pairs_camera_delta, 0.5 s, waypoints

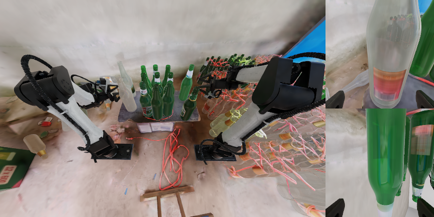R 235 -161 586, -89 -15 43, -39 75 -54, 92. L -307 -134 650, 76 -46 45, 65 61 -46, 91. Camera 784, 0 -56 -83

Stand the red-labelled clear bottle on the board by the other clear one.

R: position x=+0 y=+0 z=+0 grip=+1 | L: position x=+3 y=+1 z=-11 rotation rx=+1.4 ry=+1.0 rz=+1.1 grip=+1
